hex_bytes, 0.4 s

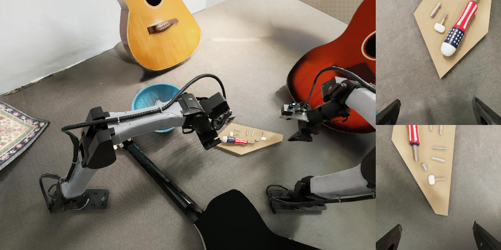R 405 620 334, -38 92 7, 20 1 98, 92. L 85 635 313, 32 94 14, 38 1 -93, 92. Camera 731, 0 87 49, 100 0 0

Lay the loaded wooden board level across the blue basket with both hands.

7B87F78C58827FC6E000084883F8F07957F48E5000
